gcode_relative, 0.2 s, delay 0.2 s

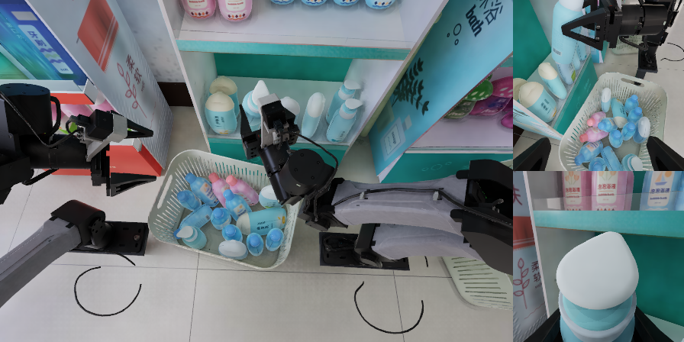R 227 -48 458, 92 39 11, 38 -92 4, 56. L 120 151 441, 23 -87 -44, -97 -23 -5, 91. Camera -99 -64 905, 39 2 -92, 5 -100 0

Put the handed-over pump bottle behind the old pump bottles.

T1 G91 G1 X0.0 Y-0.1 Z1.0 A0.2 B-0.1 C-0.1 S15.5
T2 G91 G1 X1.3 Y9.6 Z-3.7 A-2.0 B-0.2 C2.7 S91.7
